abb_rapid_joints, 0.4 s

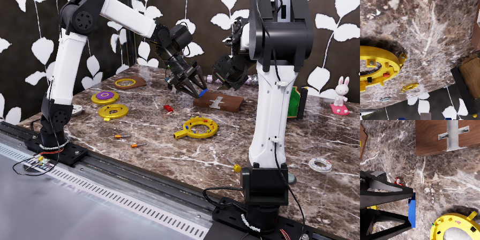R joints 27 96 67 -20 -23 40, 363 -43 148, 36 63 -69, 6 -75 -66, 23. L joints -24 112 82 -33 37 -105, 377 25 104, 7 -70 -71, 94 -19 28, 43. Camera -500 -400 527, 76 44 -48, 49 -87 -1
T_ROB_R: MoveAbsJ [27.3,96.0,67.4,-19.9,-23.1,40.2], vmax, fine, tool0;
T_ROB_R: g_MoveTo 23.4;
T_ROB_L: MoveAbsJ [-23.7,111.8,82.0,-32.6,37.1,-105.2], vmax, fine, tool0;
T_ROB_L: g_MoveTo 43.3;

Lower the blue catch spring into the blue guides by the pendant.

T_ROB_R: MoveAbsJ [27.8,96.4,68.6,-20.5,-23.6,40.4], vmax, fine, tool0;
T_ROB_R: g_MoveTo 22.6;
T_ROB_L: MoveAbsJ [-23.9,111.9,83.5,-30.8,39.7,-106.2], vmax, fine, tool0;
T_ROB_L: g_MoveTo 29.7;
